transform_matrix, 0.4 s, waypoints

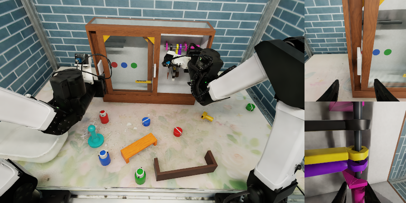R 490 -173 258, 98 1 18, -18 -1 98, 27. L 370 194 192, 100 0 -10, 0 -100 0, 58. Camera -118 -12 522, 74 -2 -68, 1 -100 3
right matrix: -0.016 -0.184 0.983 0.490 1.000 -0.010 0.015 -0.173 0.007 0.983 0.184 0.258; gripper: 0.027
left matrix: 0.096 0.001 0.995 0.370 -0.003 -1.000 0.002 0.194 0.995 -0.003 -0.096 0.192; gripper: 0.058

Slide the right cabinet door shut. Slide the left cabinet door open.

right matrix: 0.000 -0.203 0.979 0.481 1.000 -0.020 -0.004 -0.176 0.020 0.979 0.203 0.267
left matrix: 0.092 -0.010 0.996 0.408 -0.009 -1.000 -0.009 0.189 0.996 -0.008 -0.092 0.195
